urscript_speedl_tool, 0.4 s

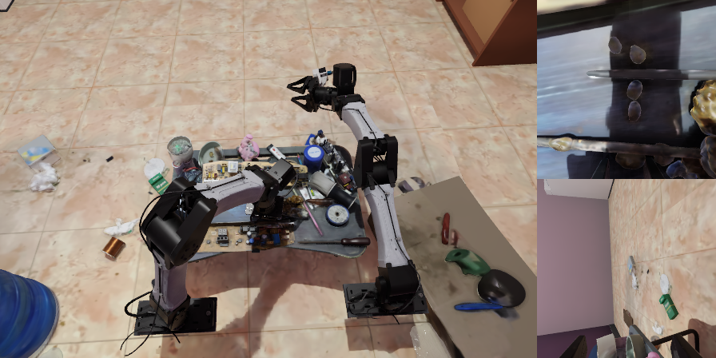R 68 775 793, -89 25 38, 26 96 -3, 60. L -25 875 387, 1 99 12, 99 1 -15, 26. Camera 888, -2 86 50, 100 2 0

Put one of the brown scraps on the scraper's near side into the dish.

speedl(in_tool([0.000, 0.000, 0.000, 0.00, 0.00, 0.00]), a=5) # right
rq_move(93) # right
speedl(in_tool([-0.002, 0.001, 0.000, 0.00, 0.00, 0.00]), a=5) # left
rq_move(184) # left
